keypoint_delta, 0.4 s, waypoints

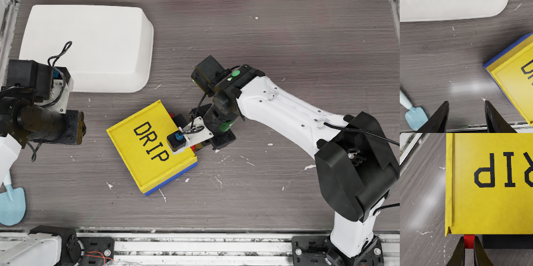R -18 774 243, -43 86 -26, -53 -1 85, 12. L -287 695 253, 3 96 26, 100 -1 -8, 48. Camera 851, -2 94 33, 100 2 0

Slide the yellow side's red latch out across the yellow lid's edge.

R500490501494499508506500488 L500500500495500500504499499
